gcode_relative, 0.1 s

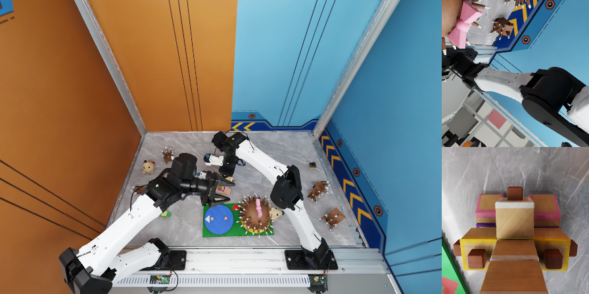R 347 38 127, 4 15 -99, 96 -27 0, 31. L 162 30 305, 3 -93 -38, 56 -30 78, 56. Camera -124 56 884, 65 0 -76, 0 -100 -1

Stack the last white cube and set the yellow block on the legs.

T1 G91 G1 X0.4 Y-0.1 Z0.6 A0.1 B-0.1 C0.0 S0.0
T2 G91 G1 X0.0 Y0.0 Z0.0 A0.0 B0.0 C0.0 S55.0
